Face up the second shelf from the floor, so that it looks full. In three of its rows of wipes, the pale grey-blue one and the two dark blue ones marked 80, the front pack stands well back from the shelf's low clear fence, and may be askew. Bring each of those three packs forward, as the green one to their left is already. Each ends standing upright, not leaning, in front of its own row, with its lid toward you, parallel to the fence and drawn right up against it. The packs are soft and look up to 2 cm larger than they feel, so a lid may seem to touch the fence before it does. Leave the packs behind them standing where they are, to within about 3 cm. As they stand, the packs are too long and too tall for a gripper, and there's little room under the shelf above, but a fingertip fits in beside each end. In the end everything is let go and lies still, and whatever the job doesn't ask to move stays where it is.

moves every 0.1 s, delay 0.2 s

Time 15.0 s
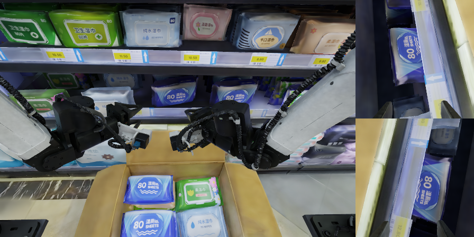C544 R512592347448532579481405526050 L476589348559525577484597481051

R542471533510518506500 L487479528506477495500
R536472532510517505500 L480478525507479494500
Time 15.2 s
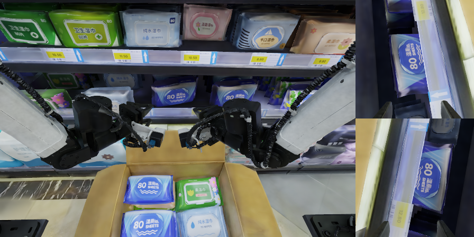C544 R516592348449532580482405526050 L482589349556526579484597480051

R532473531510517504500 L476478523507481494500
R532474531509518504500 L477476522507482493500
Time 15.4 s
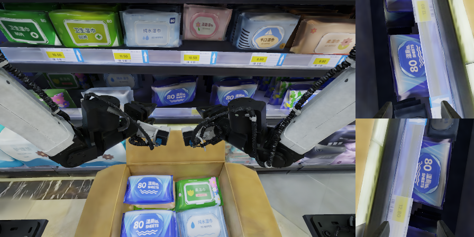C544 R517592348449531580483405526050 L482589350554526580484596479051

R533474531509518504500 L478474522508483493500
R533474531509518503500 L478474521508483493500
